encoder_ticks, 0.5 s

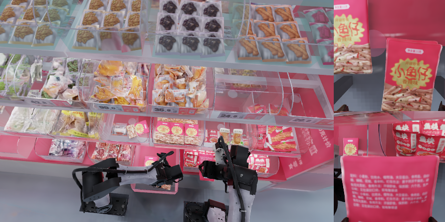R joints -11 50 62 -83 -24 -8, 161 -209 299, 37 35 -86, 10 -94 -34, 68. L joints -67 98 52 -38 -17 -65, 162 -3 97, 31 1 -95, -1 -100 -2, 81. Camera -89 -35 1065, 57 3 -82, 9 -100 2
1928,2619,2755,1104,1776,1958,68,1286,3162,2644,1614,1859,1309,81

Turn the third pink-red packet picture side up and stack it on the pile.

1928,2619,2755,1104,1776,1958,65,1270,3132,2648,1591,1799,1277,80
